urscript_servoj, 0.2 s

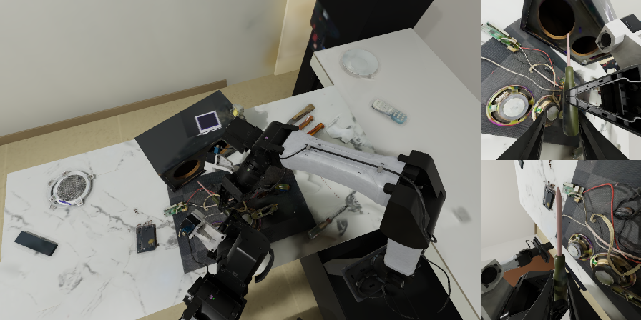R joints 30 119 96 -56 -49 17, 309 20 133, -27 72 -64, 20 -61 -77, 19. L joints -58 87 52 -15 -27 -81, 273 23 127, 70 -24 -67, 31 -75 59, 46. Camera 171 40 720, 37 -17 -91, -41 -91 0
servoj([0.5308, 2.0729, 1.6765, -0.9715, -0.8546, 0.2892]) # right
rq_move(203) # right
servoj([-1.0086, 1.5200, 0.9122, -0.2552, -0.4792, -1.4184]) # left
rq_move(130) # left

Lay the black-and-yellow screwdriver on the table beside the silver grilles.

rq_move(255) # right
servoj([-0.9994, 1.5172, 0.9300, -0.2321, -0.4559, -1.4029]) # left
rq_move(133) # left
